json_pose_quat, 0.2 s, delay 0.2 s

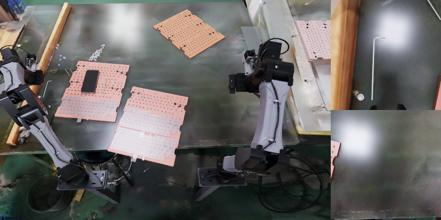R 273 -358 307, 47 -1 -88, -1 -100 0, 92. L 475 579 107, 43 7 -90, 8 -100 -4, 19. Camera -194 -45 932, 51 -2 -86, -2 -100 1
{"right": {"position": [0.273, -0.358, 0.307], "rotation": [0.003, 0.971, -0.006, 0.240], "gripper": 0.092}, "left": {"position": [0.475, 0.579, 0.107], "rotation": [0.028, -0.974, -0.036, -0.220], "gripper": 0.019}}

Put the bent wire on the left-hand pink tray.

{"left": {"position": [0.489, 0.597, 0.057], "rotation": [0.001, -0.980, -0.021, -0.197]}}
